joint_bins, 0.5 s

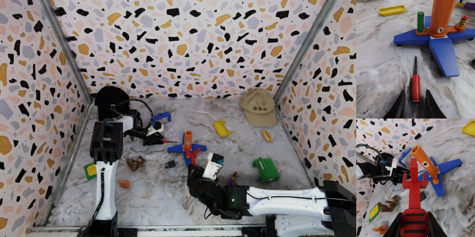R joints 76 76 43 -8 49 73, 206 -15 171, 87 28 -41, -1 -81 -58, 31. L joints -4 139 97 -45 59 85, 441 127 20, -2 -87 -50, -100 3 0, 26. Camera -139 70 867, 65 -3 -76, -2 -100 3

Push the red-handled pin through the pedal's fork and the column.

128 128 128 128 128 128 52 128 128 128 127 128 128 74
